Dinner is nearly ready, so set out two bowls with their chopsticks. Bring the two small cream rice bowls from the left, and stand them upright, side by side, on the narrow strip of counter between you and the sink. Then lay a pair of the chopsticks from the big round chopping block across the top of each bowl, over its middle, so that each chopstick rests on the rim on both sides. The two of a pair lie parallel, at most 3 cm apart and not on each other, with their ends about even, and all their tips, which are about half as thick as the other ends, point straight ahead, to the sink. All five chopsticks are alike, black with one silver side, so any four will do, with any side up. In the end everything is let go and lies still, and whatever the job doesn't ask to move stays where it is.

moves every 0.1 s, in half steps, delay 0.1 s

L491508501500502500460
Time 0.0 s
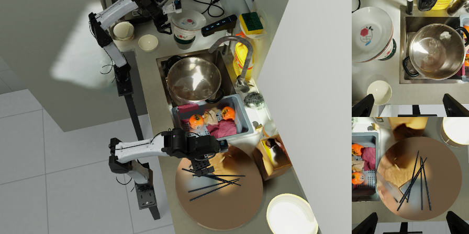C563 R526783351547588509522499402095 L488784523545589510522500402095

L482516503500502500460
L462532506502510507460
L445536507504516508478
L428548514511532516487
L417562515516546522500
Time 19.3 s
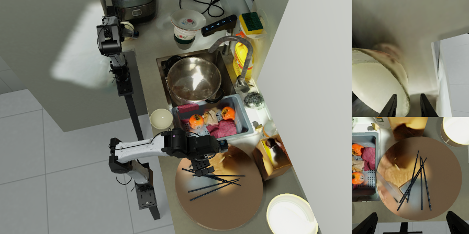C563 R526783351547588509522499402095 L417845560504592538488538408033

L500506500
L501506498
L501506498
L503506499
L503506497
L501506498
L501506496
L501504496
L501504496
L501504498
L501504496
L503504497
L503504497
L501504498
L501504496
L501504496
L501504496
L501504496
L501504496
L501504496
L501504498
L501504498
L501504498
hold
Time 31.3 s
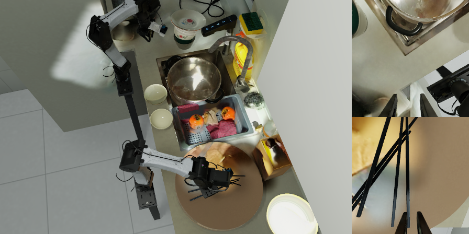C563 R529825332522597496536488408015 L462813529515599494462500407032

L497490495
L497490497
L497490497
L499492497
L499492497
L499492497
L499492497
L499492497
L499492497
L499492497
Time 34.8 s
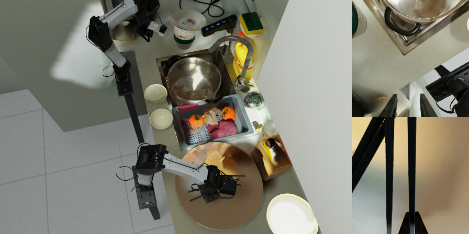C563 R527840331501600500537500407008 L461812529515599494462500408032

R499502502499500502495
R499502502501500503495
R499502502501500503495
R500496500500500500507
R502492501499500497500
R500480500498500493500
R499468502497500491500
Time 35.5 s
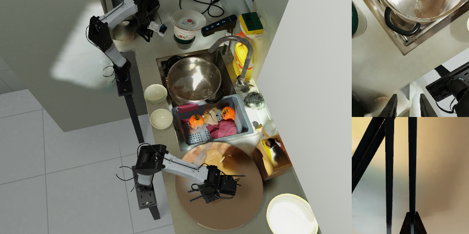C563 R527840331501600500537500407007 L461812529515599494462500408032

R496446507498500493500
R496426511
R499412535
R506402559
R508414604
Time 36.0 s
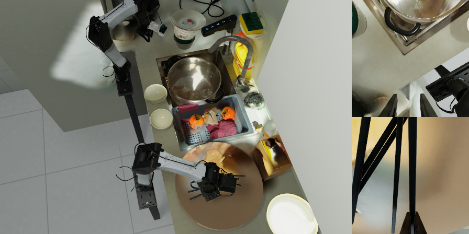C563 R528833333503600500538498407007 L461812529515599494462500408032

R506430628503508499500
R499452649504514499500
R497466655506518502500
R489478659507522504500
R482486661507524504500
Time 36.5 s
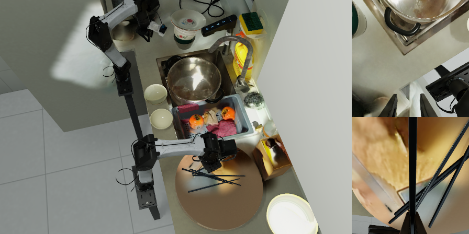C563 R529825361505600501542499409007 L461812529515599494462500408032

R468486660509526505500
R460484659509526505500
R451482654509526503500
R443484654509526503500
R430484647509524505500
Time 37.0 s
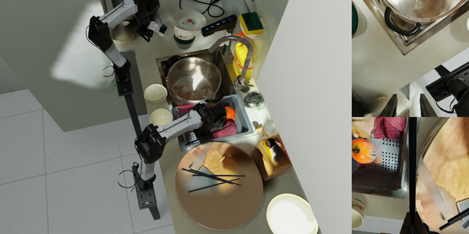C563 R522825394502600503539502408007 L461812529515599494462500408032

R424482646509524505500
R415484640509524505500
R405484633509524505500
R395484625509524505500
R390484622509524505500
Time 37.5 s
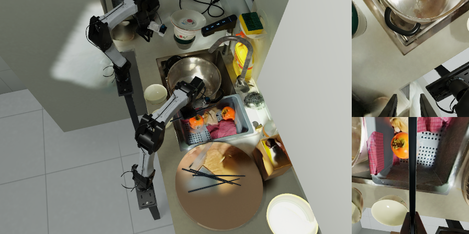C563 R506825421500600507535506407007 L461812529515599494462500408032

R386484616509522505500
R382486613509522505500
R377490609509522505500
R376494606509522505500
R385508599508520503500
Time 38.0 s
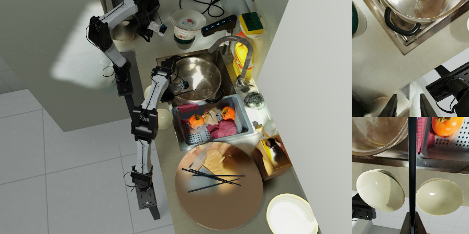C563 R479825447497599512530512405007 L461812529515599494462500408032

R396520592508520503500
R423536573506518502500
R443544563506516500500
R469542542507512498500
R485534531507510498500
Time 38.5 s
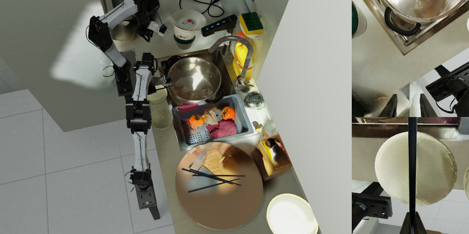C563 R459834460495599512526513404007 L461812529515599494462500408032

R499526516503508497500
R502526507499506497500
R503524503497506497500
R504524501495506496500
R504518501495504496500
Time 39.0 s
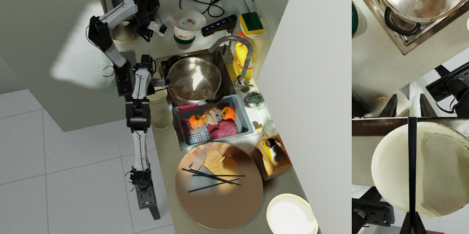C563 R458840462495599513523513404007 L461812529515599494462500408032

R504514501497504497500
R503508503
R503504503
R503502503
R504504501
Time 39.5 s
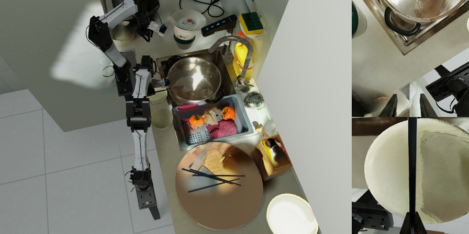C563 R458842462495599511523512403007 L461812529515599494462500408032

R504502501
R504502501
hold
hold
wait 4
R501496503
